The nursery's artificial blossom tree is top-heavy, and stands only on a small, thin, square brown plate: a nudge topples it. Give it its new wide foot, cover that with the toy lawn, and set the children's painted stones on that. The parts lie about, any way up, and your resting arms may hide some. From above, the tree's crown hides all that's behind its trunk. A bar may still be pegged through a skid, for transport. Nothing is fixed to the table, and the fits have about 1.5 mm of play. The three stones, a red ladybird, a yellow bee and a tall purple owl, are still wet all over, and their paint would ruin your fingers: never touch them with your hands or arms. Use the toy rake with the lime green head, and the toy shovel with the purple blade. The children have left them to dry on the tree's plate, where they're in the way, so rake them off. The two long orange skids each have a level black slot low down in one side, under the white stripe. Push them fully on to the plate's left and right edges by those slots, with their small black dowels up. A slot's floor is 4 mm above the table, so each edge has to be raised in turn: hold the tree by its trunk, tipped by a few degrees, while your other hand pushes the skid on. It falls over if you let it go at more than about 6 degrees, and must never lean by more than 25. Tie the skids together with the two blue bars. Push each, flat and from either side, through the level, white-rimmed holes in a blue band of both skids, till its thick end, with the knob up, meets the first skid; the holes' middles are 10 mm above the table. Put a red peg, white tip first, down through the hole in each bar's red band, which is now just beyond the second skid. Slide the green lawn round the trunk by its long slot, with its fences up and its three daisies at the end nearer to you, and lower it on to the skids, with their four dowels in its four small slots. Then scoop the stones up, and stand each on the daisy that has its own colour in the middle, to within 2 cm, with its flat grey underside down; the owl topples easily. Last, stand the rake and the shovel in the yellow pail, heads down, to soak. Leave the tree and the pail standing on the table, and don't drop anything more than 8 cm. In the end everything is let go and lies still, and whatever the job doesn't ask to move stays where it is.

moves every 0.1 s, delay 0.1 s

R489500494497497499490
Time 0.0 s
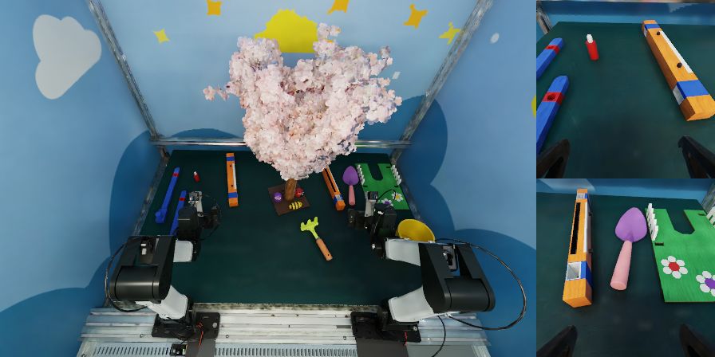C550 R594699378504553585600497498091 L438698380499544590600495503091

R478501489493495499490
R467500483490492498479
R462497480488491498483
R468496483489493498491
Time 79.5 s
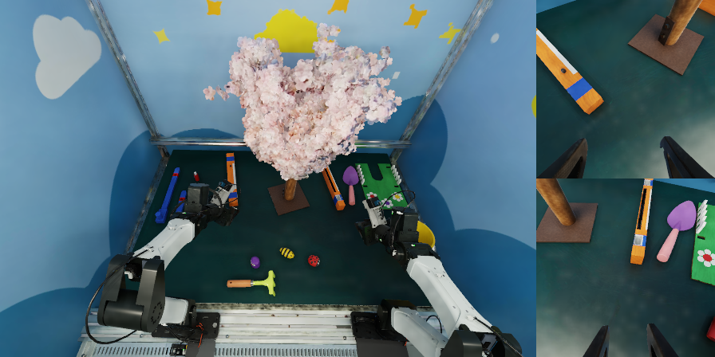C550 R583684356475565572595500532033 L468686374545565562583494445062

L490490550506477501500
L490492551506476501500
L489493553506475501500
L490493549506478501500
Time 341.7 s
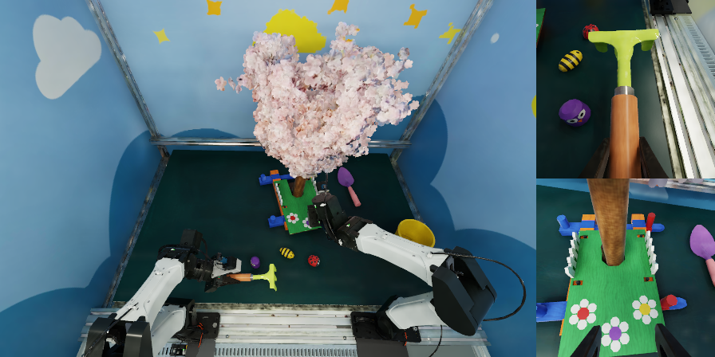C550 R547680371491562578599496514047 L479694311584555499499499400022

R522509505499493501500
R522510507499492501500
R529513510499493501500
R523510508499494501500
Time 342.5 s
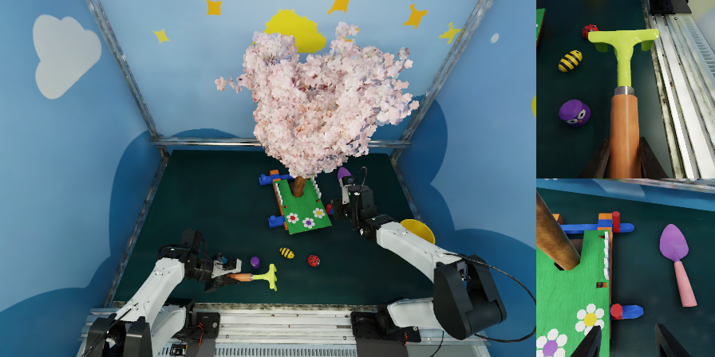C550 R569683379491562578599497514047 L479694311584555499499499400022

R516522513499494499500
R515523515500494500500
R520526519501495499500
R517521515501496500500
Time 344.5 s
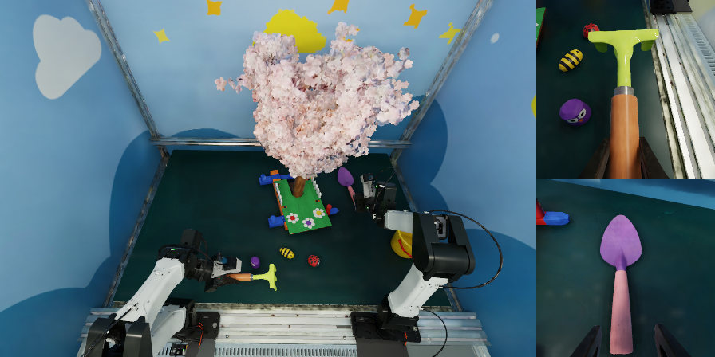C550 R597700397496560580599491512047 L479694311583555499499499400022

R495505501500496502500
R495506501500497502500
R494506500499497502500
R495505500500497501500
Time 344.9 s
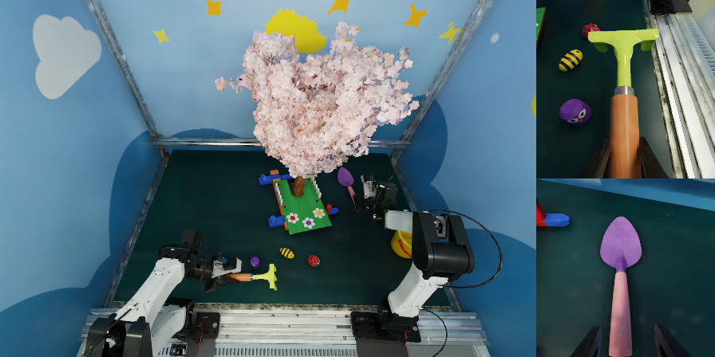C550 R597701398495560580599492513047 L479694311583555499499499400022

R496502500
R498501500
R499502499
R500502499
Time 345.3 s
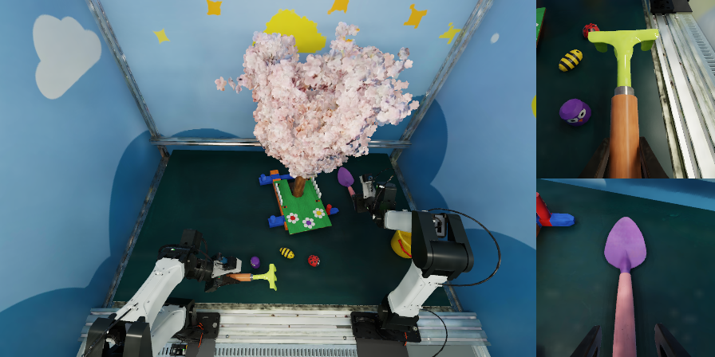C550 R596701398492559580599493515047 L479694311583555499499499400022

R500503498
R500503498
R500502498
R500502498
R500502498
R500503498
R500502498
R500502499
hold
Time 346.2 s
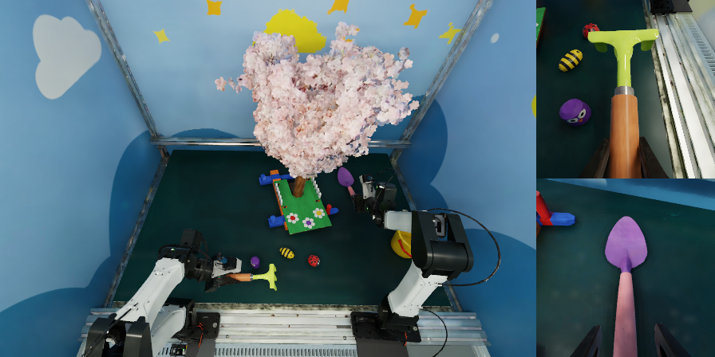C550 R596701398492559580599493515047 L479694311583555499499499400022

hold
R500509504
R499516507498501500500
R499515507
R500509511
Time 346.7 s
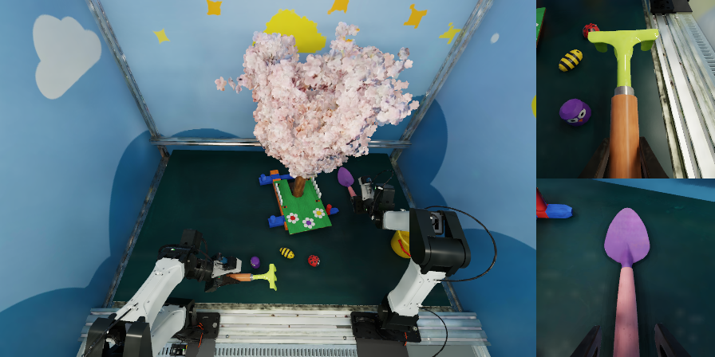C550 R596706397492562578599493516047 L479694311583555499499499400022

R499501516503501500500
R499499518504501500500
R498497516504501500500
R498495514504501500500
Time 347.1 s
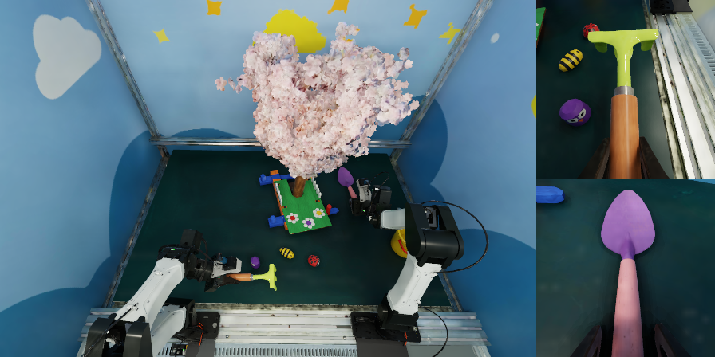C550 R596711399492564577599494516047 L479694311583555499499499400022

R499494515504501500500
R499496516504501500500
R499498515503501500500
R498499513
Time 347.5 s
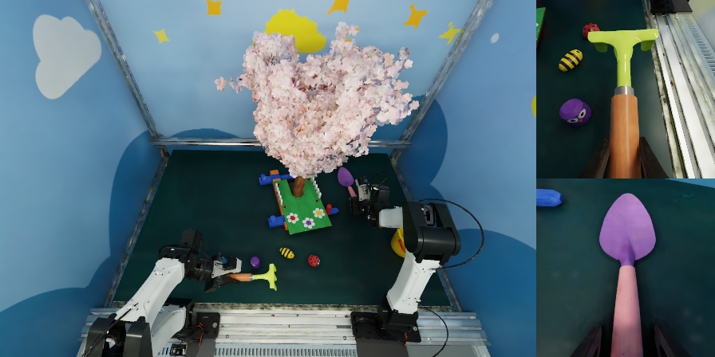C550 R596711402492562578599493516047 L479694311583555499499499400022

R498500509
R498500506
R499500504
R499500504
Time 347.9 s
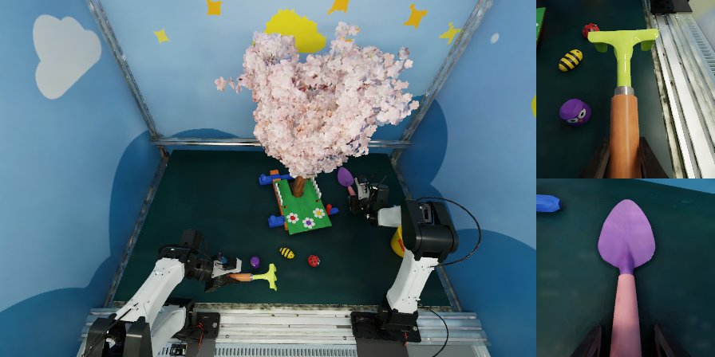C550 R596711403492561579598492515047 L479694311583555499499499400022

R499500504
R499500503
R499500501499501501460
R500500500499501501460
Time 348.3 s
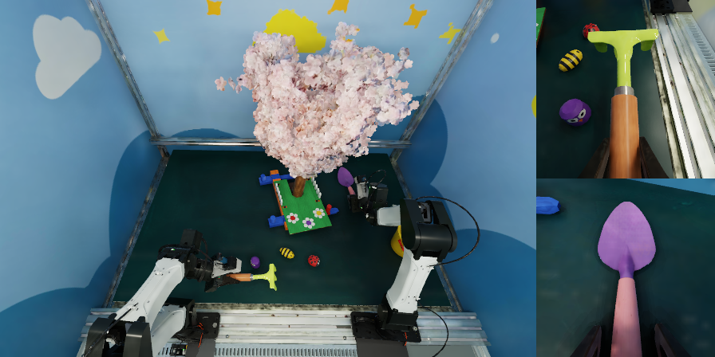C550 R595711404493560579599492515038 L479694311583555499499499400022

R500500500500500500472
R500499500500500500479
R500499500500500500479
R500499500500500500479
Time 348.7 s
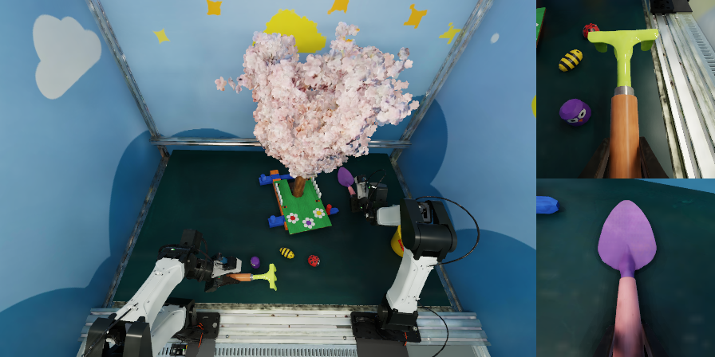C550 R595712404493561579599493515022 L479694312583555499499499400022

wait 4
R500486500 L508497507500502503490
R500473500 L516494515501503507490
R500461497500499500490 L524490525502504511490
R500451495501498500490 L527489533502502514490
R500452496502497499490 L524493533501500514490
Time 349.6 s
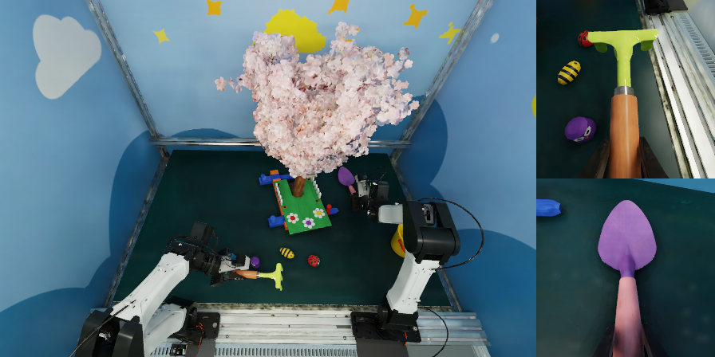C550 R595707404493563577599493515022 L485691314580560493491501400022

R500457486500493498490 L523494533501499515490
R499463475498489497490 L523494533502499516490
R498466469496486497490 L523493531503500516490
R498466464496483496490 L523494530502500517490
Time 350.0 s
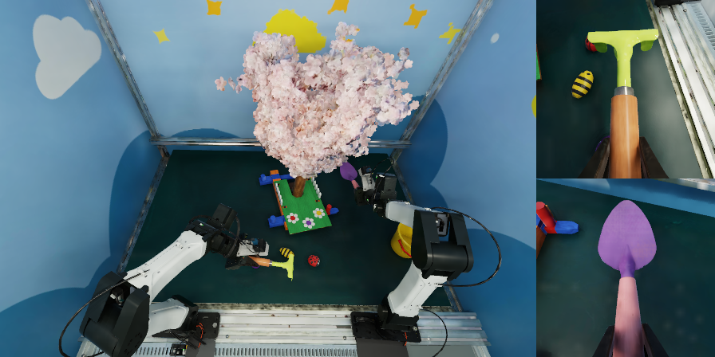C550 R595695400490564577598492519022 L495687323570570490486501401022

R496470460495481496490 L521495528501500517490
R495472461495480496490 L519496526501501517490
R494473459495479496490 L516503521501500515490
R493474457495478496490 L513510515500500514490
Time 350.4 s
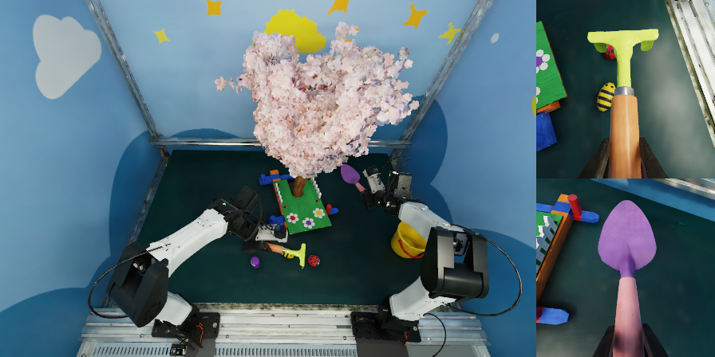C550 R596686390482568571594490533022 L505683333560579490482502402022

R493478460495480497490 L509514509499500512490
R492481457495478497490 L507520506499499508490
R492483454494477497490 L506523503500498505490
R492486459495479498490 L505521502500498503490
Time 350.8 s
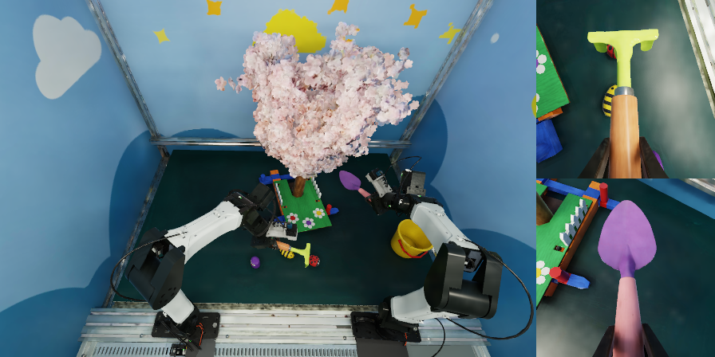C550 R595680379474574563587489549022 L510686335553584489480500402022

R491487456496478498490 L502518502500498503490
R490489452495477498490 L500514503500498503490
R491490458496480499490 L498511503
R491490456496479499490 L498510502
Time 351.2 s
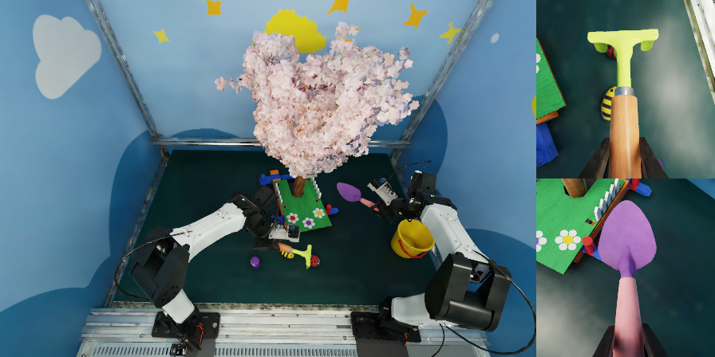C550 R595678367467579552577490563022 L511688335552585489480499402022

R491492453496477499490 L498510501
R491493458497480499490 L498510501
R490495455496479499490 L498509501
R489498453496478499490 L498506501
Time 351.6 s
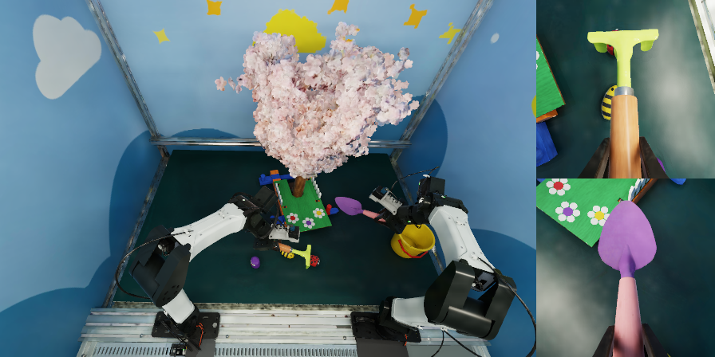C550 R595677356462583541565492576022 L511690335551586489481499402022

R491498459497481500490 L499503501
R491503456496481501490
R491508453495480500490
R491510455495481501490
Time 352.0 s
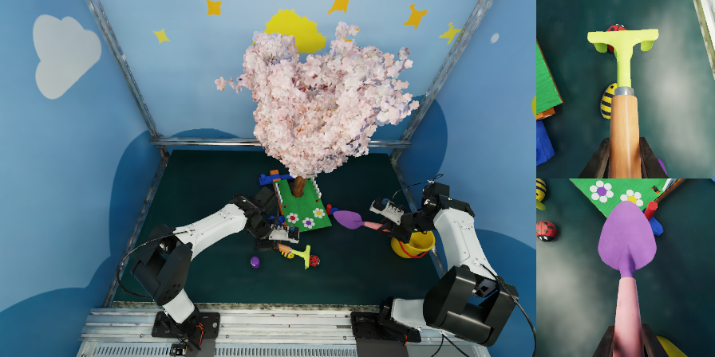C550 R595678346460586531551493586022 L510691336550586490481499402022

R490515452494481500490
R492518451493480500490
R493518453493482499490
R492519459494484500490
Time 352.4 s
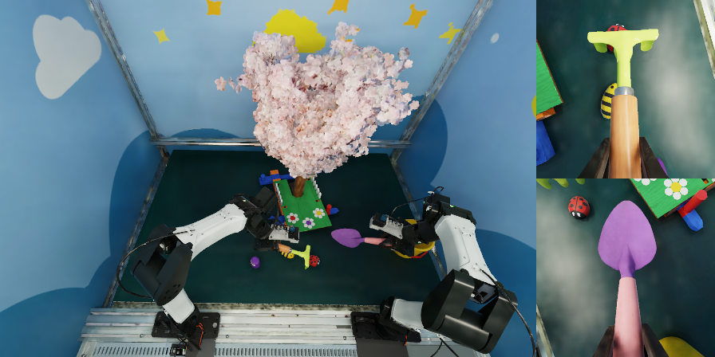C550 R594683335457588519536497593022 L510691336550586490481499402022

R490518465495486500490
R490517470496489501490
R491512476497492501490
R491510483498494501490
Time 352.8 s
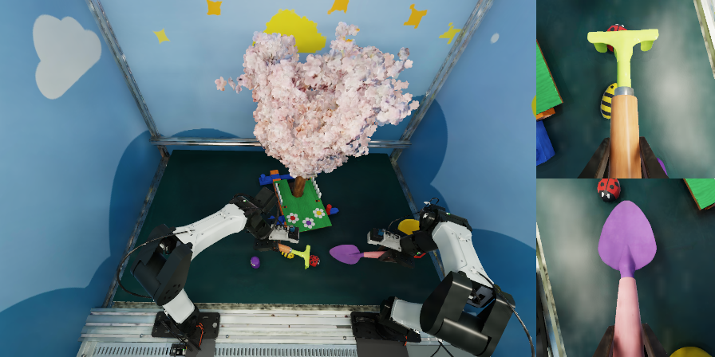C550 R592688327457590510524501597022 L510691336550586490481499402022

R490510488499496502490
R490510491499497502490
R490510492499498502490
R491508494
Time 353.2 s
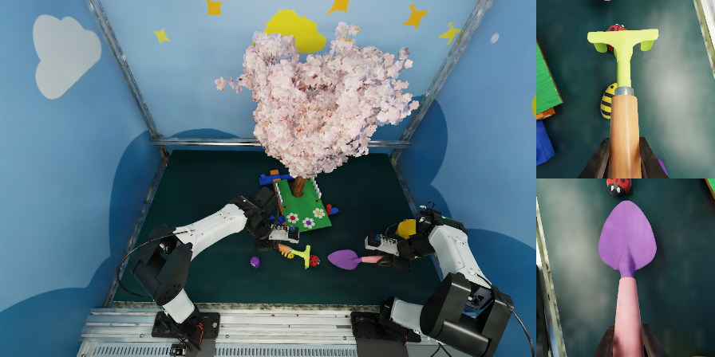C550 R591692325457590508521501598022 L510691336550586490481499402022

R491508494
R491508494
R492506493498500503490
R493503492498500503490
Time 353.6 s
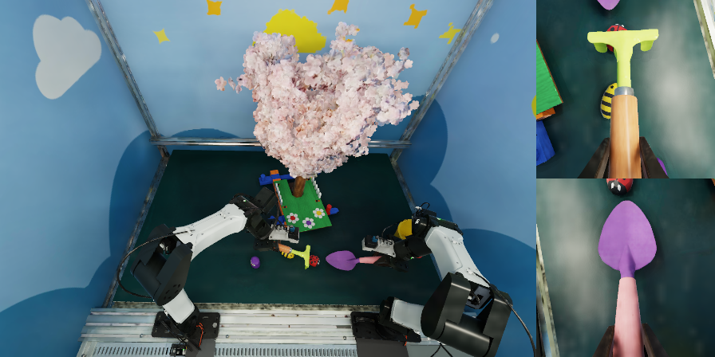C550 R590694326458590508520500598022 L510691336550586490481499402022

R494502492498501503490
R493501491498501503490
R493501491498500503490
R493501491498500503490
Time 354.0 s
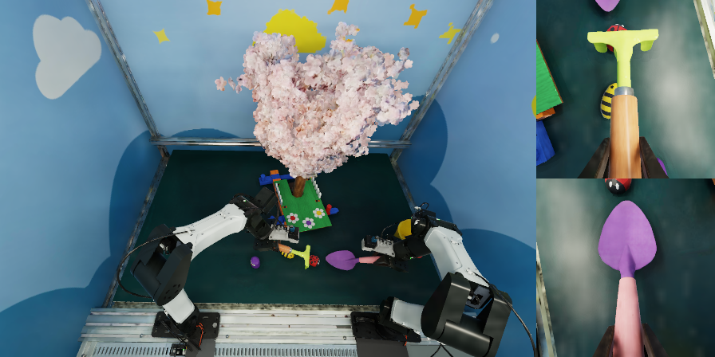C550 R590694326458590509520500598022 L510691336550586490481499402022

R494500492498500503490
R495499494498500503490
R495499495498500503490
R496499497
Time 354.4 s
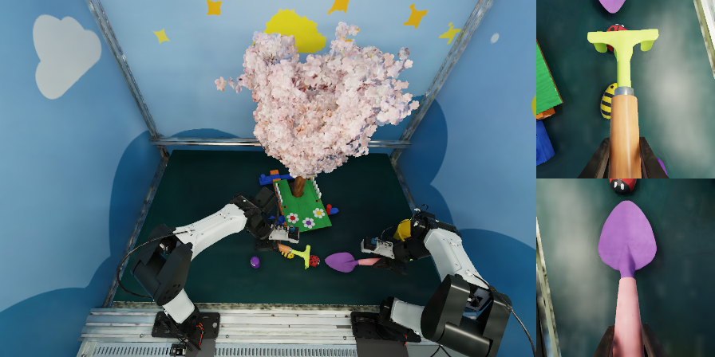C550 R589695324457590507520501598022 L510691336550586490481499402022

R497499498
hold
hold
hold
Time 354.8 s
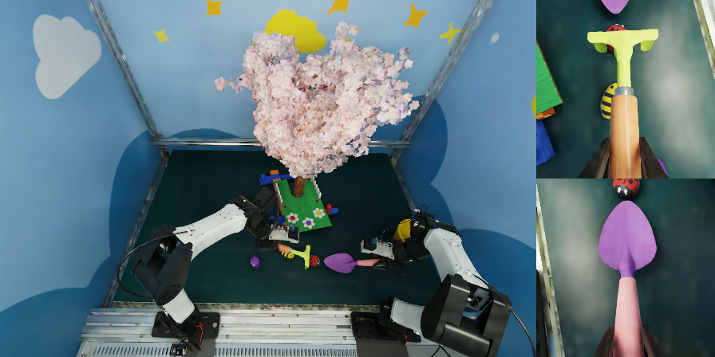C550 R588695324455589507520503598022 L510691336550586490481499402022

hold
hold
R501504500 L502506499
R501507500 L503512499
R501510500 L504518498
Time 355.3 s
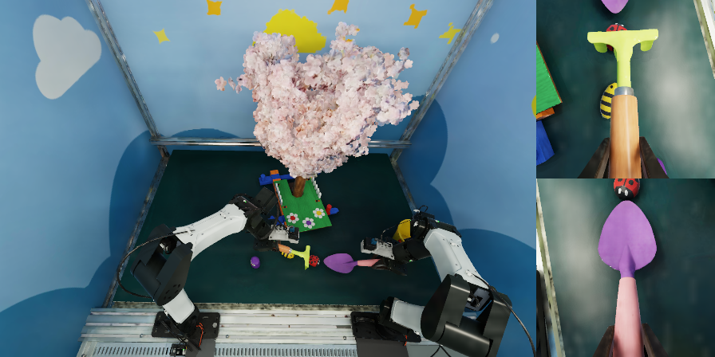C550 R588695323455589506520504598022 L510692335550586489481499402022

R502512502 L506520499
R502512504 L507513501
R503513505 L507505502
R503510505 L506499504503500498490
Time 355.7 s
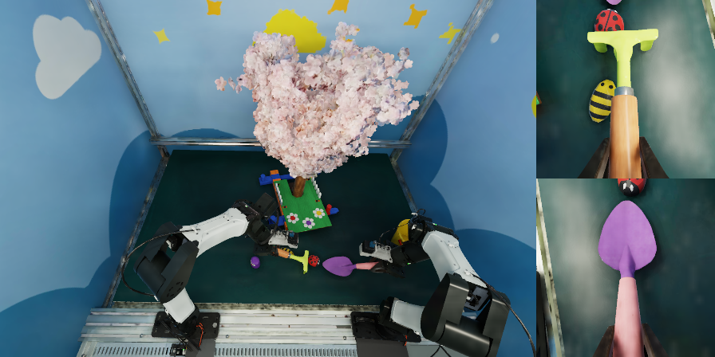C550 R587698322455589505520505598022 L510697334549586488481497402022

R503506505 L505500502
R503503505 L508500500
R503503505 L512499499
R503502505 L515500499
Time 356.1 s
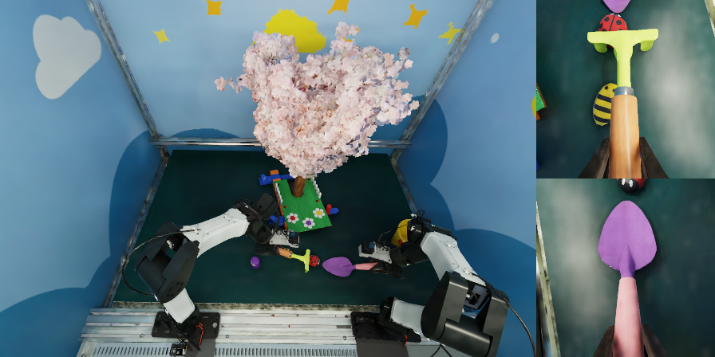C550 R588699322455589506520504598022 L512697334550586489481498402022

R502502504 L515500501
R502502503 L516498503
R502501502 L517497503
R501501501 L517496503
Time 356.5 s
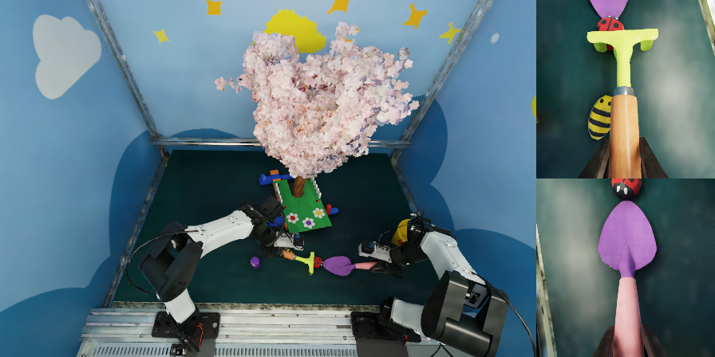C550 R588699323455589506520503598022 L515698333550586488480498402022

L517496503
L517496504
L517495504
L517495504
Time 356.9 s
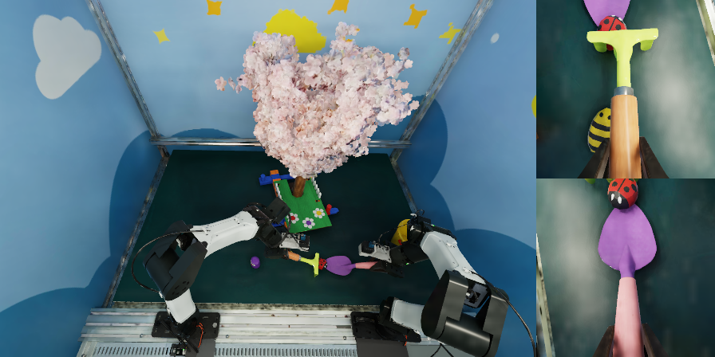C550 R588700323455589507520503598022 L519698332550586488480497402022

L518495504
L518495504
L518495504
L517494504
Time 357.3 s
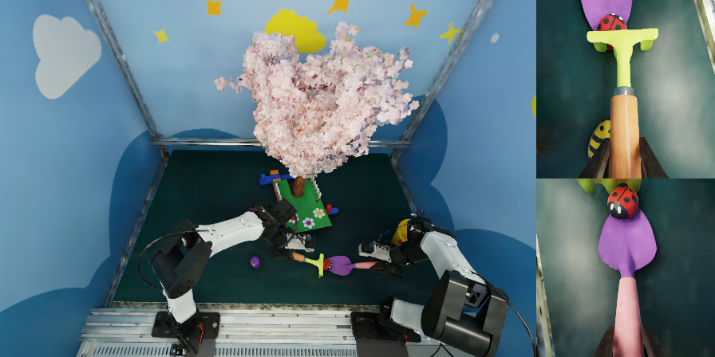C550 R588700323455589507520503598022 L523698331549586488480497402022

L516494504
L515494504
L515494504
L515494504
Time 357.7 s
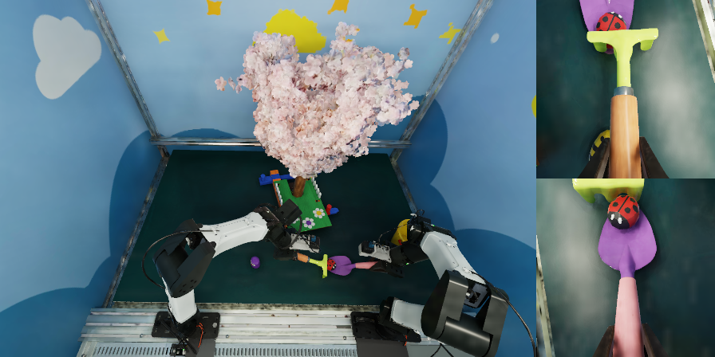C550 R588700323455589507520503598022 L526697330549586488481497402022

L515495504
L512495504
L509496504
L508496504
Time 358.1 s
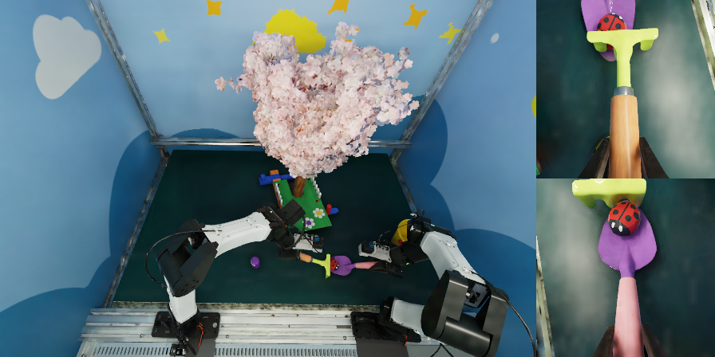C550 R588700323455589507520503598022 L529697330549586488481497402022

L507497505
L507497505
L507497505
L506497504
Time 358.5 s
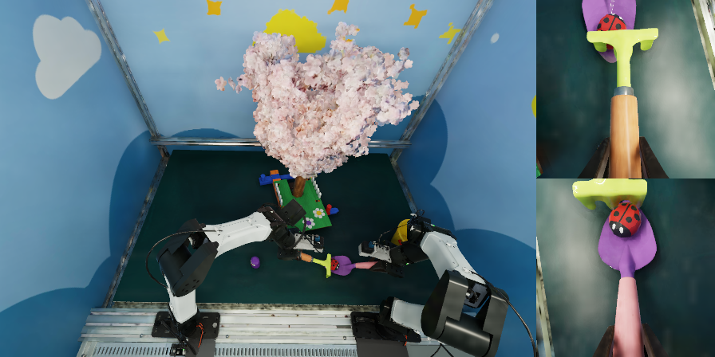C550 R588700323455589507520503598022 L529697330549586488481498402022

L504498503
L502498503
L501498502
L501498502
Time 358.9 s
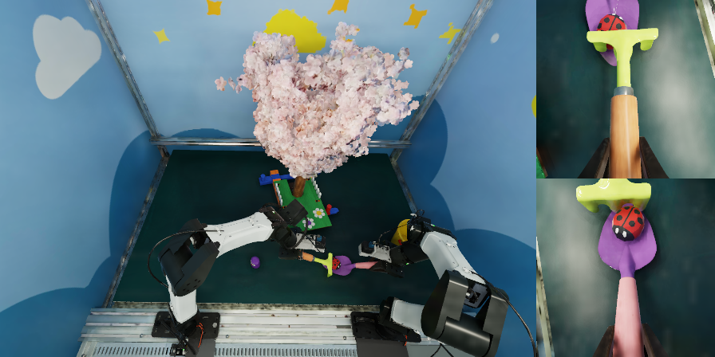C550 R588700323455589507520503598022 L530696331549586490481499402022

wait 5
R501501500501500501490 L491496502
R502502500501500502490 L483493503
R502503500501500503490 L473484503
R502503500501499504490 L463474503
R501502501501498503490 L469477498
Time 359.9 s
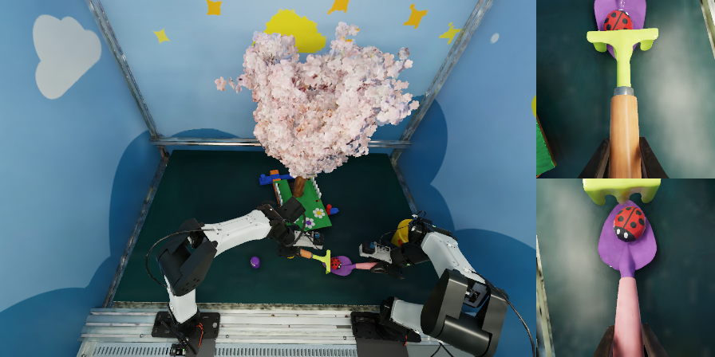C550 R588700323454588507521503598022 L528694334550586492483500402022

R501500501502498504490 L468476494498503500490
R501499501502498505490 L466477491496504501490
R500498501502499505490 L468478491496504501490
R499492501502499507490 L465474496498501499490
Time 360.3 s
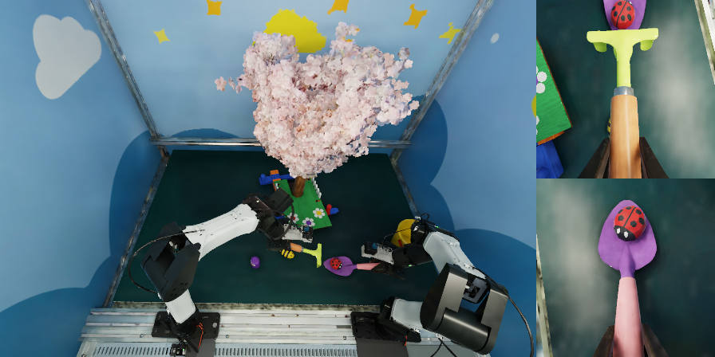C550 R589701323452587507521504598022 L519688336549587492484501401022

R498486501503499508490 L464472497499499497490
R497483501502499509490 L465475496499498497490
R495470502503498509490 L464484497499491496490
R493459503503498510490 L464495497499486495490
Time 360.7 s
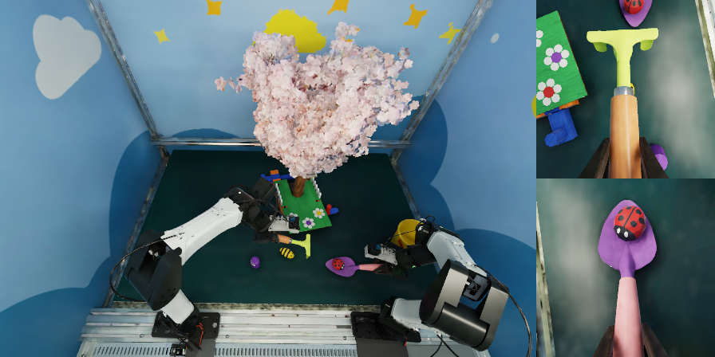C550 R591700322450587507521504598022 L509680339551586497489503401022

R489451506503500510490 L461503499499481494490
R483449508503502511490 L463502505500477492490
R473456515502505510490 L467500509502476491490
R464463522501509510490 L470500511503477491490
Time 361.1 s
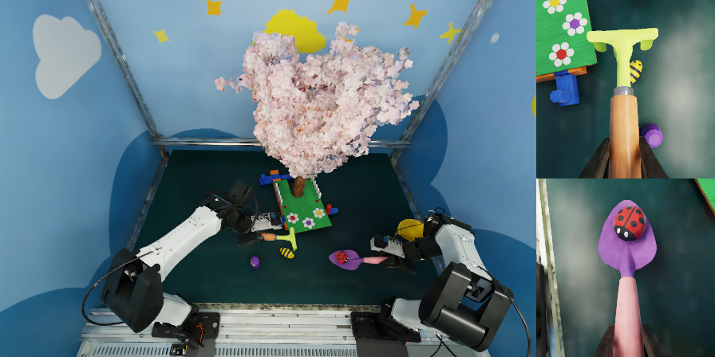C550 R592690325449586509520501598022 L496681341554584508509504401022

R467473521500509509490 L479500508502483493490
R469475527501513509490 L479501509502483494490
R470475534502515508490 L476502510502481494490
R473476533504512507490 L477503507502483495490
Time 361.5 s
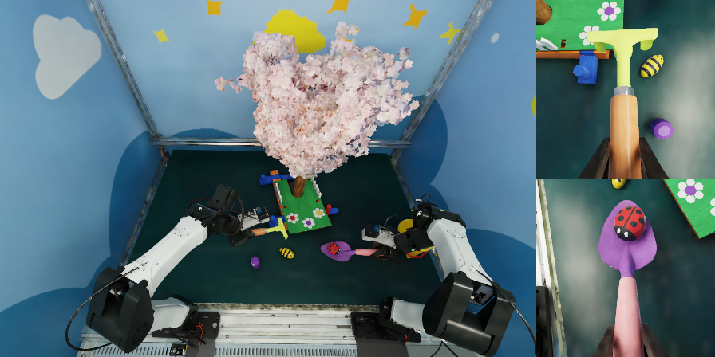C550 R584685329448585509524504597022 L488681344556580521529505405022

R470474535505514507490 L475501508503482495490
R468474537505516507490 L474501510504481495490
R471475533506513507490 L476503509503483496490
R469476534506516507490 L474503509503482496490
